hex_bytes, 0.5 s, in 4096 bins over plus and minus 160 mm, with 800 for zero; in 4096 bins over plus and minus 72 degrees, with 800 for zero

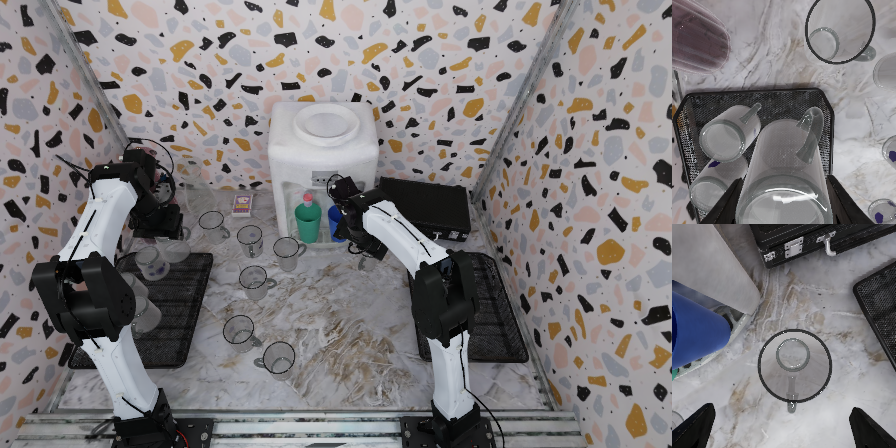R 104 732 563, 19 91 38, 86 3 -51, 98. L -404 699 542, -2 97 24, 100 2 2, 61. Camera 872, 3 76 65, 100 -4 0

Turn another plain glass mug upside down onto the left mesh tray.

8028058048087FF7FD0007FF7F480B8008008008C9
